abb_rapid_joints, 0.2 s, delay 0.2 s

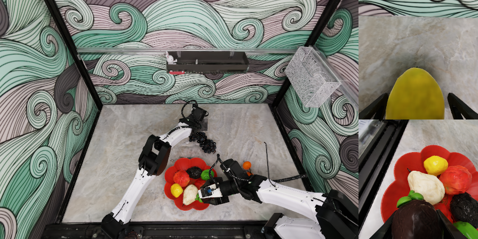R joints 42 73 27 -10 -33 -55, 146 -49 70, 0 73 -68, 95 21 22, 56. L joints -34 154 131 -25 -14 -25, 570 -41 29, 68 -17 -71, -12 -99 12, 90. Camera -119 59 883, 64 0 -76, 0 -100 0
T_ROB_R: MoveAbsJ [42.0,72.7,27.2,-9.6,-33.4,-55.3], vmax, fine, tool0;
T_ROB_R: g_MoveTo 56.2;
T_ROB_L: MoveAbsJ [-33.9,153.6,130.6,-24.8,-14.4,-25.0], vmax, fine, tool0;
T_ROB_L: g_MoveTo 89.9;

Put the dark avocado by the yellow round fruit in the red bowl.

T_ROB_R: g_MoveTo 21.5;
T_ROB_L: MoveAbsJ [-33.9,153.7,130.8,-24.8,-14.4,-24.9], vmax, fine, tool0;
T_ROB_L: g_MoveTo 86.2;
